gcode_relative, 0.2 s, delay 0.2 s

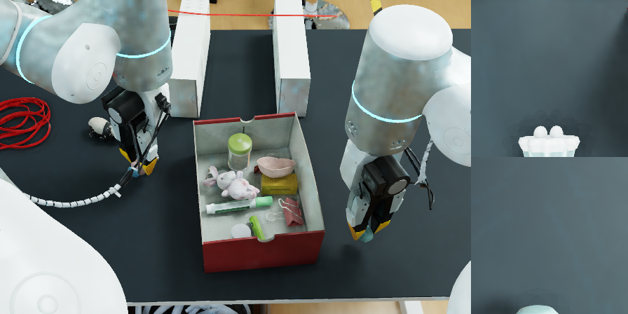R 562 -190 51, -1 0 -100, 38 -93 0, 26. L 712 213 37, 0 1 -100, -62 -79 -1, 32. Camera 91 41 843, 62 -1 -78, 0 -100 1

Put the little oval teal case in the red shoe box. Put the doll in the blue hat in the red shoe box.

T1 G91 G1 X1.1 Y38.7 Z31.7 A0.2 B0.0 C-1.5 S0.0
T2 G91 G1 X-8.2 Y-9.3 Z37.5 A0.0 B-0.4 C-3.8 S0.0
